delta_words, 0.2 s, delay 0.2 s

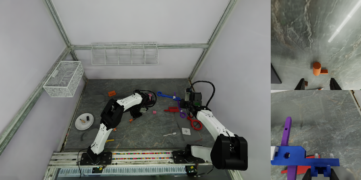R 389 721 474, 9 71 70, 99 0 -13, 26. L -11 822 395, -24 96 -12, 45 0 -89, 38. Camera 871, 1 77 64, 100 -1 0

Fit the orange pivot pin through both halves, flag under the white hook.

R right 0 tipaway 0 close 12 L left 3 down 24 cw 1 open 1
